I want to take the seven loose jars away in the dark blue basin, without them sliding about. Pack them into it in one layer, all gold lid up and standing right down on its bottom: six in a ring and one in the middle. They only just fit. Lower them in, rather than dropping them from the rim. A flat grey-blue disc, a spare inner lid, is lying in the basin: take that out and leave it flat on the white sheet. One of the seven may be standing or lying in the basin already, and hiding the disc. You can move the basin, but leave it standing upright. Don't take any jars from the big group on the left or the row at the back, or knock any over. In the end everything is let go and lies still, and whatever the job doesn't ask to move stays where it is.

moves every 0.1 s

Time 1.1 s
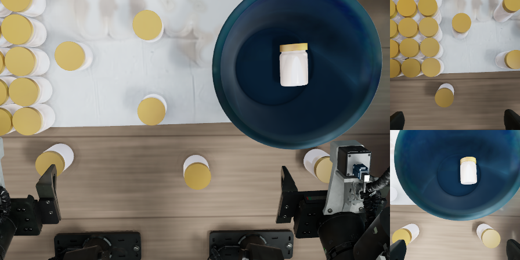C600 R549636212498587550600500504094 L440639210499590544600501500094

R501506506498500499481
R502513511497500497481
R504523521495501495490
R506531528493501494500
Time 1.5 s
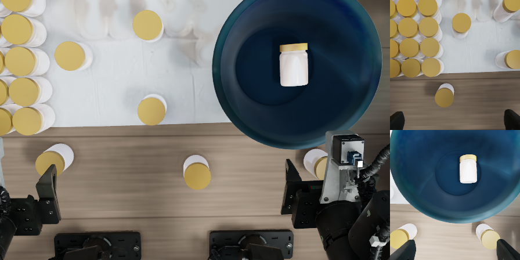C600 R549640214499589546600498505076 L440639210499590544600501500094

R506525526495502494500
R508526528495502493500
R508526529496502493500
R509530532495502492500
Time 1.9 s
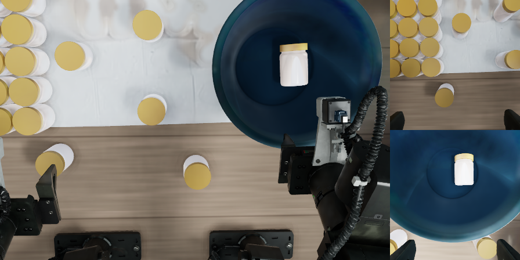C600 R551649222505592539600493505076 L440639210499590544600501500094

R510535533493503492500
R510535533493503491500
R510534532494503491500
R509533532494503490500
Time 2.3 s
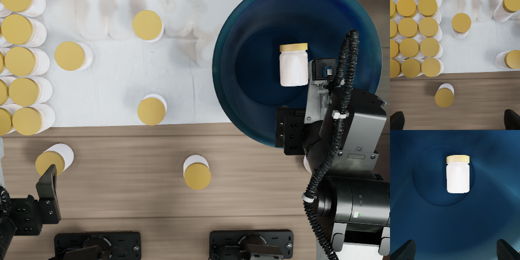C600 R553661232512595530599486505076 L440639210499590544600501500094

R509533532495503490500
R509532532495502490500
R509532530496502490500
R509531528498502490500
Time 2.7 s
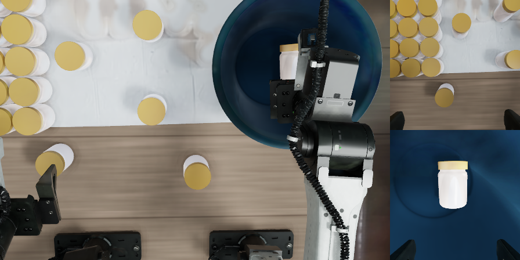C600 R555674240519596521598479506076 L440639210499590544600501500094

R507531525498502490500
R505521518500501492500
R505522510500501493500
R505522504500501493500
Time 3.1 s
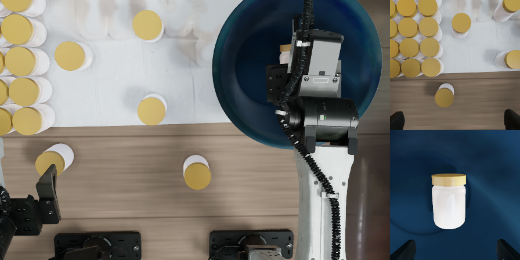C600 R556682245525595520596473507076 L440639210499590544600501500094

R504525501499501494500
R503523501500500494500
R503519503500500495500
R503517502500500496500
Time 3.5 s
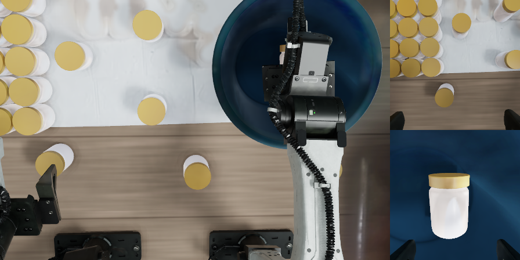C600 R557688245528594520595470507076 L440639210499590544600501500094

R503513502500500496500
R502515500499500496500
R502515499498500496500
R502515499498500497500
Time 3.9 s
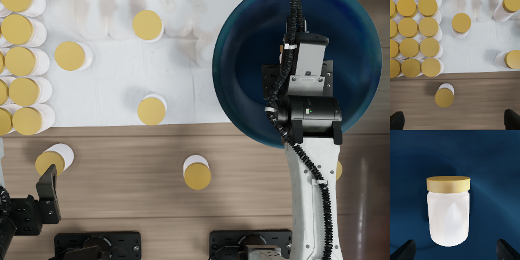C600 R557690245530593521595468506076 L440639210499590544600501500094

R502514499498500497500
R502512498498500497500
R502510498497500497500
R501508498497500498500
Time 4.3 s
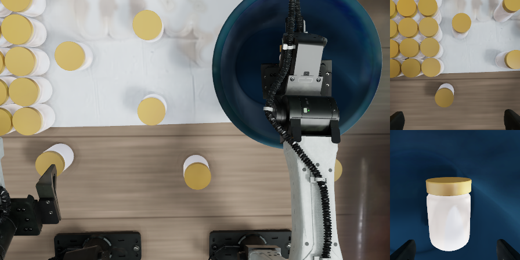C600 R557692245530593522594468506076 L440639210499590544600501500094

R501508498497500498500
R501507498497500498500
R501507498498500498500
R501506498
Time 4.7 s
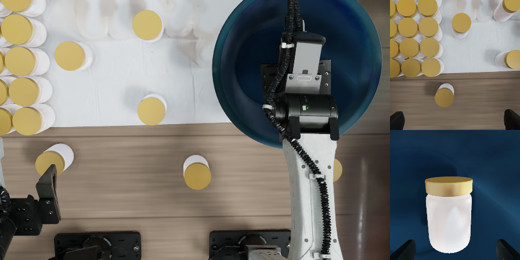C600 R557693245531593521594467506076 L440639210499590544600501500094

R500504498
R500502498
R500502499
hold
